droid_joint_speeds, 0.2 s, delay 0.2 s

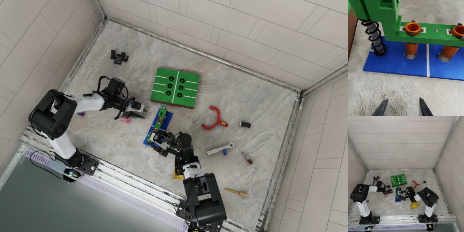R joints 37 104 29 50 -50 -20, 222 19 89, 1 96 -28, -100 1 -1, 46. L joints -8 110 47 -2 56 62, 319 113 35, 10 -86 -50, -99 -10 -1, 32. Camera 128 -128 1012, 24 10 -97, 40 -92 0

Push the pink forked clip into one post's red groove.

[0.00, 0.00, 0.00, 0.00, 0.00, 0.00, 0.99, 0.13, -0.34, -0.04, -0.61, -0.39, 0.31, 0.61]
